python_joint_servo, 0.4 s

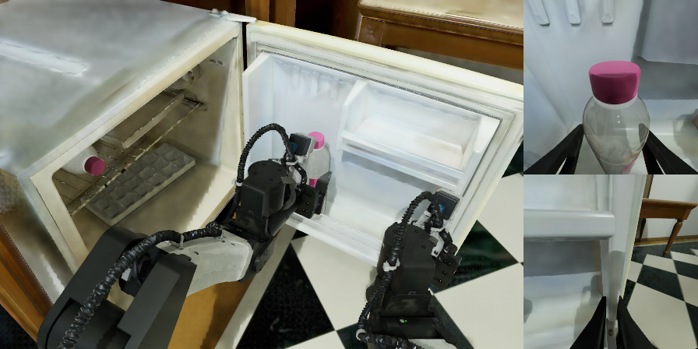R joints 8 61 27 25 40 4, 340 -227 249, 84 -53 -11, -53 -85 2, 14. L joints -21 93 49 37 3 0, 456 -15 239, 91 -40 -12, -40 -92 0, 71. Camera -99 -4 744, 72 11 -69, 14 -99 0
right.servo_j([0.146, 1.061, 0.476, 0.434, 0.701, 0.076])
right.gripper.move(0.014)
left.servo_j([-0.362, 1.617, 0.848, 0.648, 0.050, 0.007])
left.gripper.move(0.071)

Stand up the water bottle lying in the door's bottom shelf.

right.gripper.move(0.000)
left.servo_j([-0.363, 1.617, 0.848, 0.649, 0.061, 0.008])
left.gripper.move(0.015)
